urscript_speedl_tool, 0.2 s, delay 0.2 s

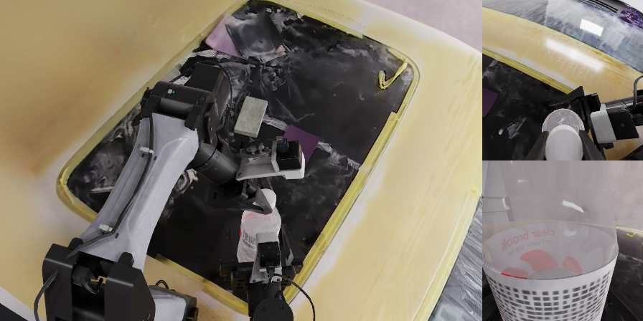R 29 788 463, -9 -14 99, 99 5 10, 92. L 37 657 447, 63 78 -3, -11 5 -99, 30. Camera 886, 0 78 62, 100 0 0

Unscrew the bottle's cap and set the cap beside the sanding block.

speedl(in_tool([0.002, -0.001, -0.002, 0.00, 0.00, 0.00]), a=5) # right
rq_move(55) # right
speedl(in_tool([0.000, 0.002, 0.000, 0.00, 0.00, 0.00]), a=5) # left
rq_move(222) # left
